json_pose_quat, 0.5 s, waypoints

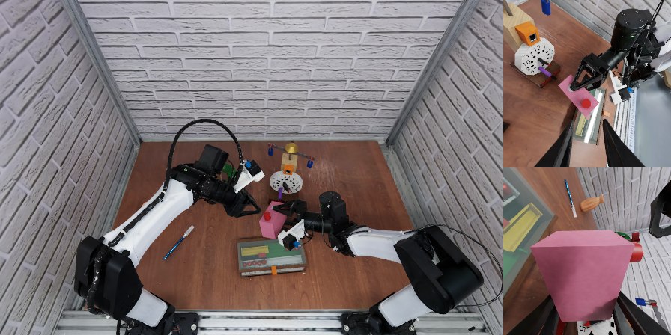R 297 -34 128, 34 87 -35, 40 20 90, 62. L 276 47 232, 4 -75 -66, -85 -37 37, 39. Camera -108 50 896, 62 0 -79, 0 -100 0
{"right": {"position": [0.297, -0.034, 0.128], "rotation": [0.019, 0.271, 0.774, 0.572], "gripper": 0.062}, "left": {"position": [0.276, 0.047, 0.232], "rotation": [0.351, 0.798, -0.439, 0.217], "gripper": 0.039}}

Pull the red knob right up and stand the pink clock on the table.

{"right": {"position": [0.299, -0.027, 0.150], "rotation": [0.027, 0.249, 0.763, 0.596], "gripper": 0.020}, "left": {"rotation": [0.351, 0.798, -0.439, 0.218], "gripper": 0.038}}
